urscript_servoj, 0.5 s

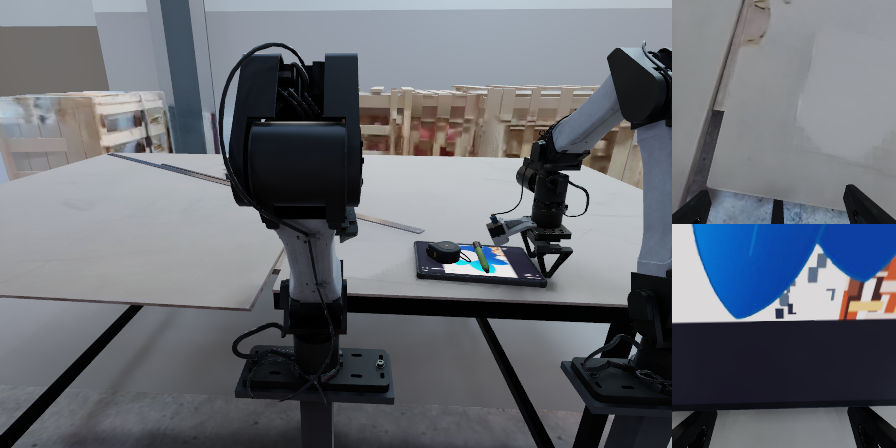R joints 3 111 72 -51 3 -81, 343 -220 16, 0 -5 -100, 99 -10 0, 91. L joints 3 52 32 -34 -4 -5, 249 253 101, 57 10 -81, 16 -99 0, 92. Camera -426 180 391, 93 5 -36, 6 -100 0
servoj([0.0564, 1.9338, 1.2593, -0.8975, 0.0554, -1.4193]) # right
rq_move(9) # right
servoj([0.0490, 0.9108, 0.5517, -0.5975, -0.0667, -0.0956]) # left
rq_move(8) # left

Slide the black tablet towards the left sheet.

servoj([0.2830, 2.0425, 1.4235, -0.9523, -0.0261, -1.2180]) # right
rq_move(6) # right
rq_move(7) # left
